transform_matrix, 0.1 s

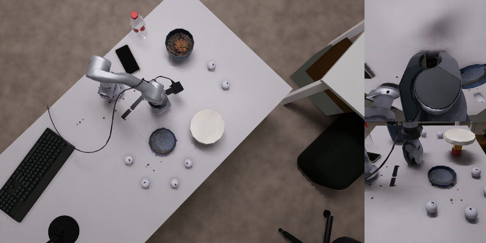R 225 102 16, 0 0 -100, 96 -27 0, 39. Camera 424 42 1324, -5 5 -100, 74 68 0
matrix: 0.273 0.962 0.001 0.225 0.962 -0.273 -0.004 0.102 -0.004 0.002 -1.000 0.016; gripper: 0.039

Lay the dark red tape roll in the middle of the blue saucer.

matrix: 0.273 0.962 -0.001 0.225 0.962 -0.273 -0.005 0.102 -0.005 0.001 -1.000 0.016; gripper: 0.000
